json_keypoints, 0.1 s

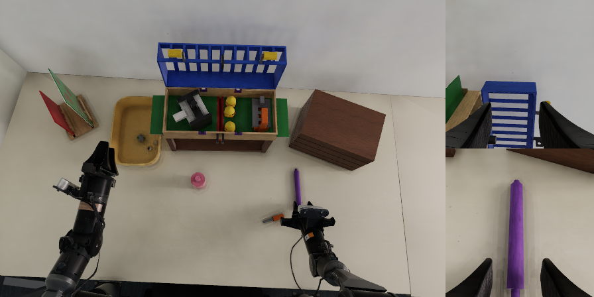R 298 -290 34, 75 5 -66, 5 -100 -2, 40. L 379 264 305, 100 -6 -5, 5 0 100, 37. Camera 195 -3 1002, 28 -2 -96, 5 -100 3
{"right": {"points": [208.9, -295.9, 113.3, 297.0, -260.3, 34.2, 299.9, -319.7, 33.0]}, "left": {"points": [259.8, 271.1, 311.0, 380.8, 263.8, 334.0, 378.1, 264.1, 276.7]}}

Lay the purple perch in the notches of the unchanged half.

{"right": {"points": [225.7, -294.9, 106.4, 315.2, -258.7, 29.0, 318.7, -318.9, 28.3]}, "left": {"points": [259.8, 271.1, 311.0, 380.8, 263.8, 334.6, 378.0, 264.1, 276.2]}}
